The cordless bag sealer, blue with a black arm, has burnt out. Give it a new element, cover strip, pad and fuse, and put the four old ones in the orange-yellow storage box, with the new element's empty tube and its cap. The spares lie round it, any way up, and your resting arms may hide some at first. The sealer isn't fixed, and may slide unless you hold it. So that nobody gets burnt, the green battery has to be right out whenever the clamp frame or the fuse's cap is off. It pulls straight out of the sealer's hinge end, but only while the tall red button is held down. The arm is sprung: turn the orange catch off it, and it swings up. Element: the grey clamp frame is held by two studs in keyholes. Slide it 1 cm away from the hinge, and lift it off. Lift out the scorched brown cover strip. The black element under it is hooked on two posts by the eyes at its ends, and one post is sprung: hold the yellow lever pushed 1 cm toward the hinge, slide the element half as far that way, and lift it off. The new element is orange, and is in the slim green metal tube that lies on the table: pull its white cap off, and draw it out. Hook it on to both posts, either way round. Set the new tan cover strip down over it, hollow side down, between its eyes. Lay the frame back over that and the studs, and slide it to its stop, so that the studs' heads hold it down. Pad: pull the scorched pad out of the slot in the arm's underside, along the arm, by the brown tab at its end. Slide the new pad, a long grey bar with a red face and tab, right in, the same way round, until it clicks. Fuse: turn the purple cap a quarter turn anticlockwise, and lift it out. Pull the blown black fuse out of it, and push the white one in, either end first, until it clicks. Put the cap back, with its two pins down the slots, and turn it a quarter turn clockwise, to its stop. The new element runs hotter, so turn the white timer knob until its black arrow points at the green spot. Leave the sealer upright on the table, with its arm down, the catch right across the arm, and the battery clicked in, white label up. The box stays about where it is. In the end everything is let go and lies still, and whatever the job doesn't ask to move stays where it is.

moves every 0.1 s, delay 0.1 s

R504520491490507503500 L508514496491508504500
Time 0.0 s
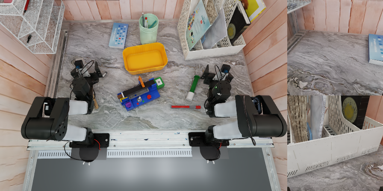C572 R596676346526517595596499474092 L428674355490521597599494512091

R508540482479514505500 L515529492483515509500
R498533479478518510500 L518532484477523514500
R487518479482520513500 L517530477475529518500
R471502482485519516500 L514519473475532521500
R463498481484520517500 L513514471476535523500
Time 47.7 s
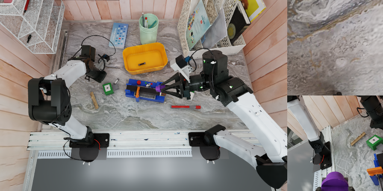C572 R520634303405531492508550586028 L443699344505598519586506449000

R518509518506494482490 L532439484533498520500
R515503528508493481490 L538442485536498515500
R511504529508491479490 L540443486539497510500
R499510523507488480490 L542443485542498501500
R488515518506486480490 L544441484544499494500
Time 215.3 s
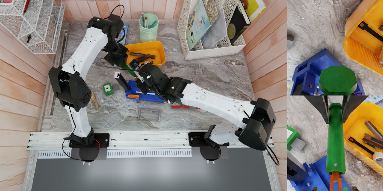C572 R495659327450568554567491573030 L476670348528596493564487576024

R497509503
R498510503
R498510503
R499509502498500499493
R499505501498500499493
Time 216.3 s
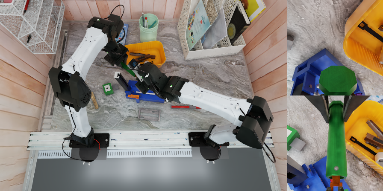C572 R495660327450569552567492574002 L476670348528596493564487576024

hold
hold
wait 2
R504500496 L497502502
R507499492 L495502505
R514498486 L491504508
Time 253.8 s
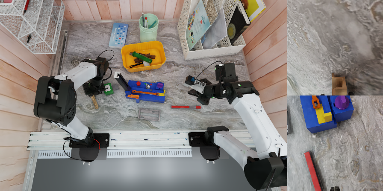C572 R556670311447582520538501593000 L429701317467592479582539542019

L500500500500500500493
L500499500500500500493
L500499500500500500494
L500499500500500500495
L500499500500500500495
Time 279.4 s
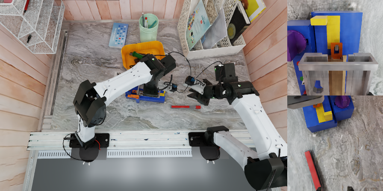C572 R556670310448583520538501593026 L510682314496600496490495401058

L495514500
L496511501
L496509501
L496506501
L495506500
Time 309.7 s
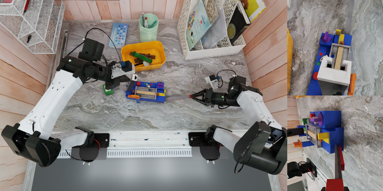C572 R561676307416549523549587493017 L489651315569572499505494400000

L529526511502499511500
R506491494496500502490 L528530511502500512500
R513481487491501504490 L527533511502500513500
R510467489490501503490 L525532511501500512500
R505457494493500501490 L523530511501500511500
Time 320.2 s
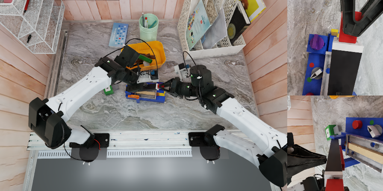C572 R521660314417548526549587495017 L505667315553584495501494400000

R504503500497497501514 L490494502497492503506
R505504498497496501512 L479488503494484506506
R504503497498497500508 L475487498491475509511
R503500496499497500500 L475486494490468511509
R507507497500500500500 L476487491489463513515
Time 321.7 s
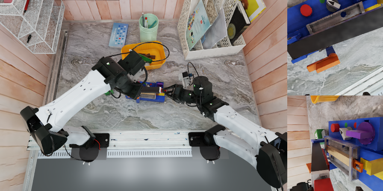C572 R528677313417544534544589494043 L492665306517598496593482468057

R509524501497505498500 L497525505495471517505
R508524501497504498500 L496517506498479513500
R508522501497503498500 L496511507500484510500
R508522500496503497500 L495504507502490507500
R508523498495503497500 L496500506503494506500
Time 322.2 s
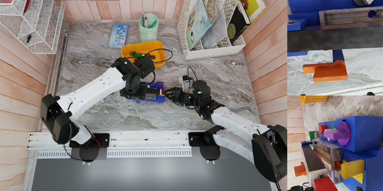C572 R529684313417544534544589492043 L492672307508599492599491489060

R507518498495503497500 L496499506503497505500
R507513498496502497500 L496500505503498505500
R506509499496502497500 L495500505502498505500
R506508499496502497500 L495500505502499505500
R506508499496502497500 L496500504502499504500
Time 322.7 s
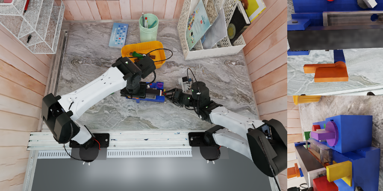C572 R529686312418545534545589491043 L492672308507600493599493491060

R506508499496502497500 L497500503502500503500
R506507499496502498500 L498500501
R505506498497502498500
R504506498497502498500
R504506498498501498500
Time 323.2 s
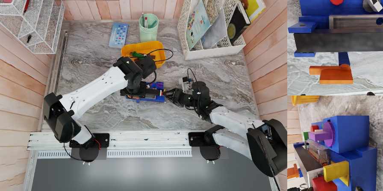C572 R530686312418546534545589489043 L491672308504600495600496491060

R503506498498501498500
R503506499498501498500
R503505499
R503505499
R502504499
R502504499
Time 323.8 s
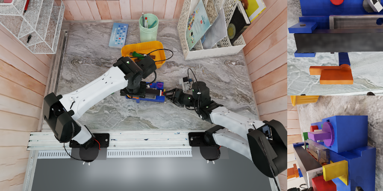C572 R530687312418546534545589489043 L491672308504600495600496491060

R502504499
R502504499
R502504499
R501504499
R501504499
R501503499
R501503499
R501503499
R501503500
R501503500 L500508502500499499500
R501503499 L500516504
R501503500 L499520503
R501503500 L498521500
R501503500 L499517500
R501503500 L499514501500499499500
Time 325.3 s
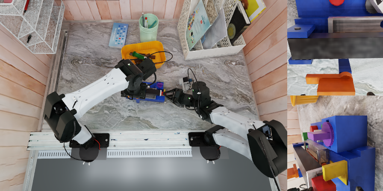C572 R530687312418546534545588489044 L491677308504600495600496491060

R501503499 L500510501500499499496
R501503499 L499508500
R501503500 L498506500
R501503500 L497505499
R501503499 L497505499
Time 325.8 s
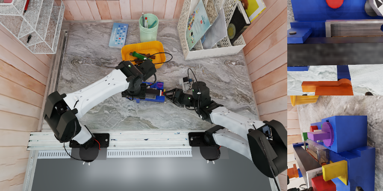C572 R530687312418546534545588489044 L492678309505600496599495491057

R501503500 L497505498
R501503499 L497504499499499501494
R501503499 L498502500499499500494
R501503500 L499500501500499500488
R501503500 L499500501500499500488
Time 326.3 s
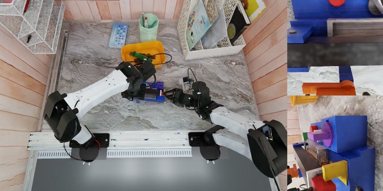C572 R530687312418546534545588489044 L491679309504600495600495492048

R501503499 L499500500500499500488
R501503499 L499500500500499500488
R501503500 L500500500500500500488
R501503500 L500500500500500500494
R501503499 L500500500500500500494
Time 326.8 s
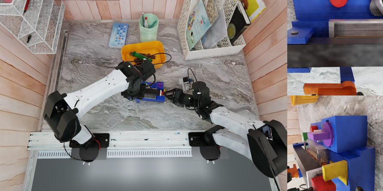C572 R530687312418546534545588489044 L491679309504600495600496492040

R501503500 L500500500500511500494
R501503500 L500500501500522500504
R501503499 L501500502500535500500
R501503499 L501500502500543501500
R501503499 L501500503500549501500
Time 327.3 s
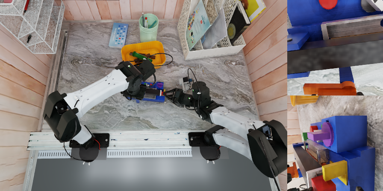C572 R530687312418546534545588489044 L491679309503600495595495470040

R501503499 L502500503500552501500
R501503499 L502500503500554502500
R501503499 L502500502500555502500
R501503499 L503500501500556502500
R501503499 L504500500500557502500
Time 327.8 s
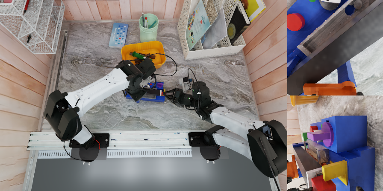C572 R530687312418546534545588489044 L492679309501600495557496418040

R501503499 L504500500500556503500
R501503499 L504500499500555503500
R501503499 L504500499500549503500
R501503499 L504500499500544503500
R501503499 L502500499500534503500
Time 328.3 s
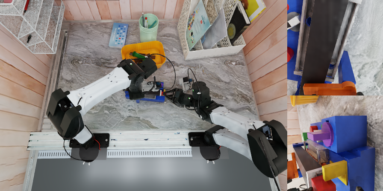C572 R530687312418546534545588489044 L493679309498600496510496401040

R501503499 L502500499500526502500
R501503499 L501500499500517502500
R501503499 L500500499500511502500
R501503499 L500500499500508502500
R501503499 L500500499500506503500
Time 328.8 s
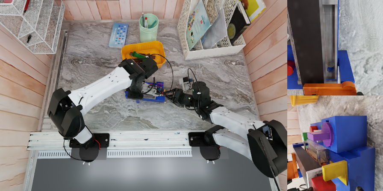C572 R530687312418546534545588489044 L493679309498600496492496400040

R501503499 L500500499500506503500
R501503499 L499500500500505502500
R501503499 L499500499500505502500
R501503499 L499500499500504501500
R501503499 L499500498500504501500
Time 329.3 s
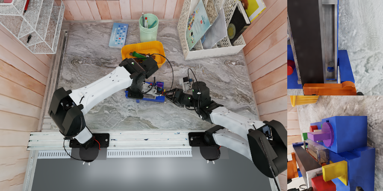C572 R530687312418546535545588489044 L493679310496600496490496401040

R501503499 L499500498500503501500
R501503499 L499500498
R501503499 L499500498
R501503499 L499500498
R501503499 L499500498500502501521
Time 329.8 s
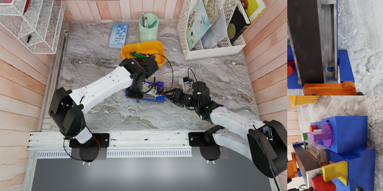C572 R530687312418546535545588489044 L493679310496600497489496401040

R501503499 L499500498500501501521
R501503499 L500500499500497499514
R501503499 L501500503500493498500
R501503499 L502500503500493498500
R501503499 L503500503500494498500
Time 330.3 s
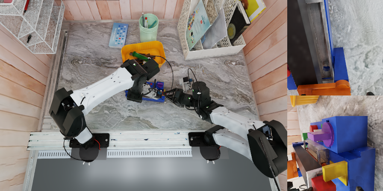C572 R530687312418546535545588489044 L492679308493600497482496402060

R500501493497496499500 L502500503500494498500
R499499487496492498500 L502500502500496498500
R510495489501491497500 L502492502500497498500
R521491492507491498500 L502485501
R523491495516487497500 L496477506502497493500
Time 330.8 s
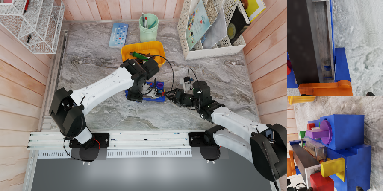C572 R534686312420550534550586490044 L493679309493600497487496401060

R517491495523481497500 L490471511503495488500
R500485496534471498493 L466477513504490484511
R488474501543463500493 L448484512505487481511
R482472503548459500487 L439497513505487481513
R482472506550458501491 L443505518507488480507
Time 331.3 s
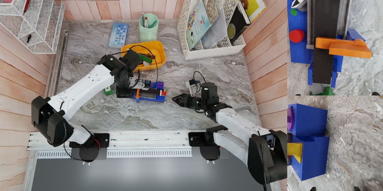C572 R544696307424560526565573521032 L472675314510600500511499401075

R482470509551458502488 L448517521506489482509
R483468511552458502492 L449525521505490484505
R483469511552459502489 L456525518503491486506
R483470511551459503493 L461523516503492488500
R483470513550459504490 L477514513504497490500
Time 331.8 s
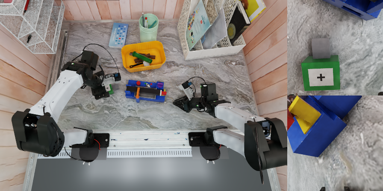C572 R543697306422560516553551568016 L450685319523597502534494406084

R484470514549460504493 L488511511504500492500
R483470517545465506493 L499504508504504494500
R482470519541469507500 L504500505504505495500
R477470523536476509495 L505498503503504497500
R474470525532481511500 L505498502502504497500
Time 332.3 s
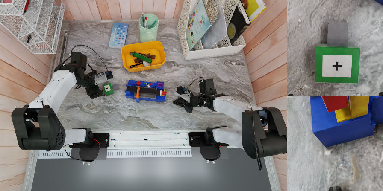C572 R542698307423563508525519595000 L446688322527596505537494407084

R470475521524485512500 L504499501502504498500
R468479517518488511500 L504499501502504498500
R473479515514491511500 L504499501502503498500
R479479515512495510500 L503499500
R484479515509497510500
